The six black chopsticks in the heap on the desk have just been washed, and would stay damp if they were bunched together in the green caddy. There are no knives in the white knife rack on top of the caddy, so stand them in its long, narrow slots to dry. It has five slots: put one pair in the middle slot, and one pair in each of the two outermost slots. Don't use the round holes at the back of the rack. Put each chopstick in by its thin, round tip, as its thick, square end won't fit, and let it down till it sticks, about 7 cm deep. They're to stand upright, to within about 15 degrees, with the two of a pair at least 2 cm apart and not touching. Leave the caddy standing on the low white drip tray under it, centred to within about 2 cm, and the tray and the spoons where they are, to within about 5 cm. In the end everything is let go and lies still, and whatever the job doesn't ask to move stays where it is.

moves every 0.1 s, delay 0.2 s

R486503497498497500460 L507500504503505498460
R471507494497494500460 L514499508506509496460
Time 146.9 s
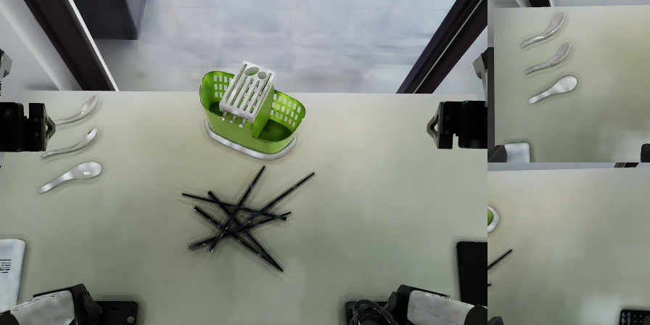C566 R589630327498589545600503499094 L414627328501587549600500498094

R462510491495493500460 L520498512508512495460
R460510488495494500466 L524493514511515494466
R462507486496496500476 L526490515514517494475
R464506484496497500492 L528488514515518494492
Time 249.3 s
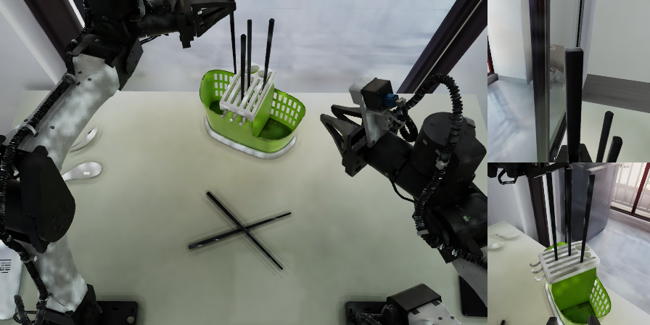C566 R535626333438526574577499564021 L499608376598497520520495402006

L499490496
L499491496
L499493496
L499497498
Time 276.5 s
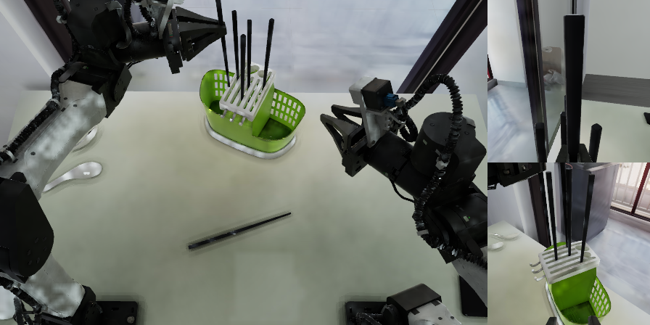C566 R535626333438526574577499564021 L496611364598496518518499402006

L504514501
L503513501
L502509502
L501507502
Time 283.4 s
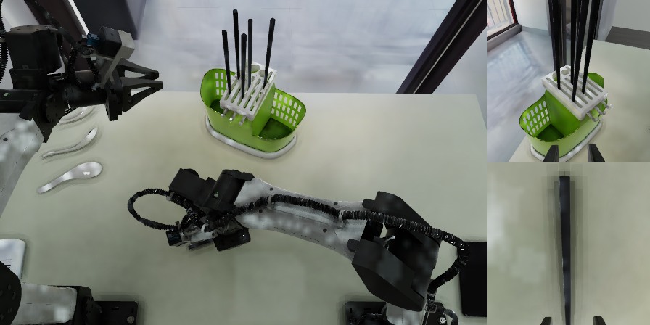C566 R494693302496600508469491595027 L467631354590527534536498407020

L497476490
L498479491
L499487493
L501497496
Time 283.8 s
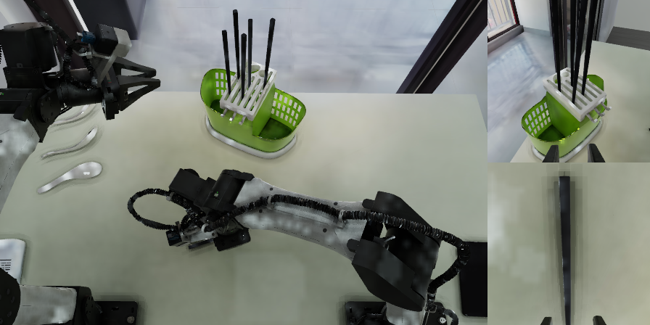C566 R494693302496600508469491595027 L466626353590526536537501407020

L501502498498502499500
L501502499
hold
hold
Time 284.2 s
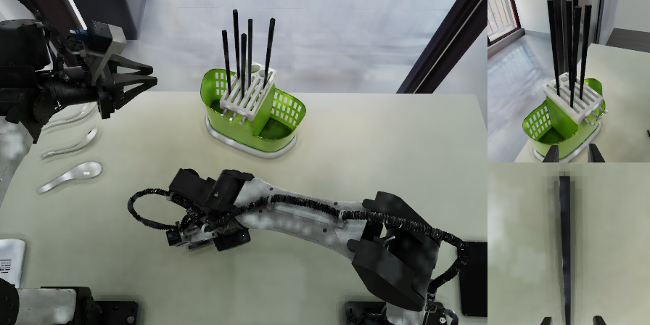C566 R494693302496600508469491595027 L466625351590526535536500407020

L501502502
L500502502
L500503502
L500503502
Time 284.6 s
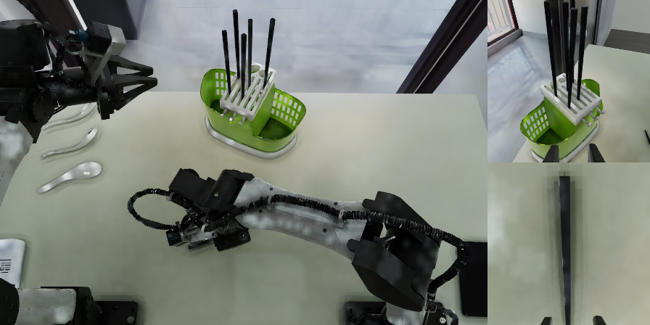C566 R494693302496600508469491595027 L466625351590525534535500406020

L500502502
L500502502
hold
hold
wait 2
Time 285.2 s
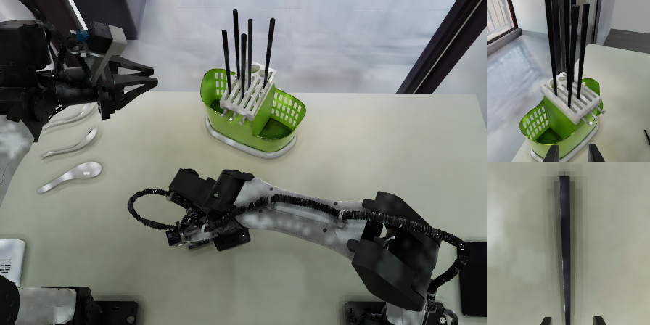C566 R494693302496600508469491595027 L466625351590525534535500406020

R501510500499500497500
R501518500498500495500
R501523499498500494500
R501517499498500495500
R500511500499500497500
R498508501499500498500
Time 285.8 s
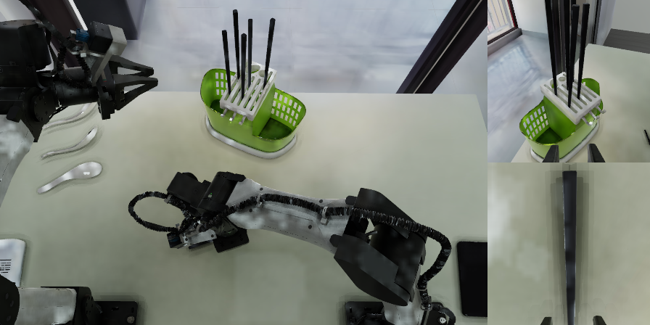C566 R494700301502600505468496595027 L466625351590525534535500406020

R499508501
R500509500499500497500
R501509500499500497500
R501506500
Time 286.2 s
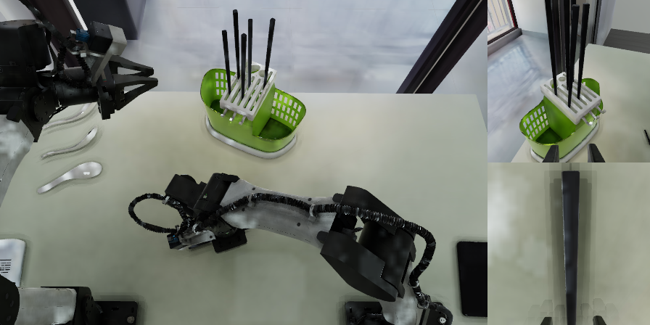C566 R494702301504600504468497595027 L466625351590525534535500406020

R501506499499500498500
R501506500499500498500
R501505500
R501503500
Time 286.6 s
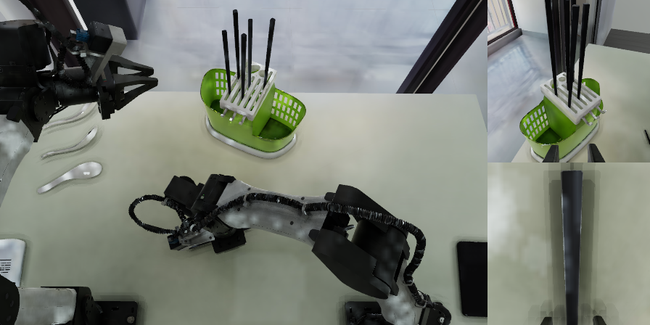C566 R494705301505600503468499595027 L466625351590525534535500406020

R502502499
R501502499
R502502499
R502502499
R502502499
R502502499
R502502499
R502502499
R502502499
R502502499
R502502499
R502502499
R502502499500500499473
R502502499500500499473
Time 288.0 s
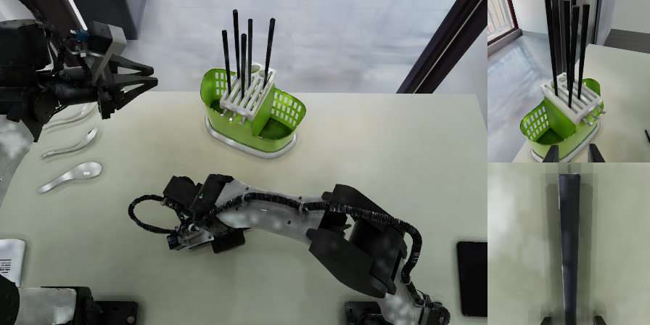C566 R494705302506600503468499595028 L466625351590525534535500406020

R501502500500500499489
R501499500500500499495
R501499500500500499495
R501499500500500499495
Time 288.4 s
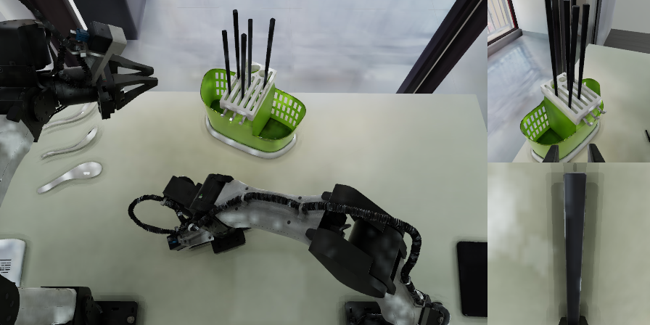C566 R494705301506600502468500595006 L466625351590525534535500406020

hold
hold
hold
hold
